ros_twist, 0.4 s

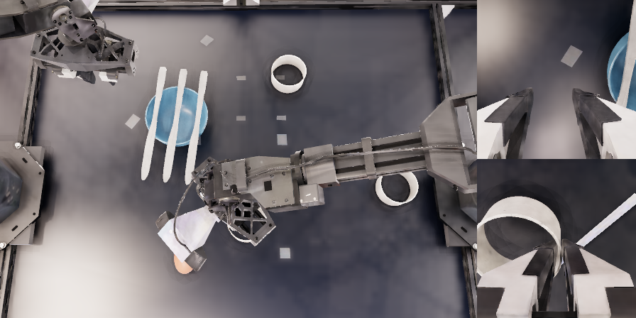R -29 9 52, 0 -2 -100, 73 68 -1, 3. L 182 235 137, 0 0 -100, -10 -100 0, 30. Camera -156 -9 810, 28 1 -96, 0 -100 -1

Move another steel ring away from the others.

right_twist: {linear: {x: 0.024, y: 0.012, z: -0.057}, angular: {x: -0.05, y: 0.01, z: 0.00}}
right_gripper: {position: 0.000}
left_twist: {linear: {x: 0.000, y: 0.000, z: 0.000}, angular: {x: 0.00, y: 0.00, z: 0.00}}
left_gripper: {position: 0.030}
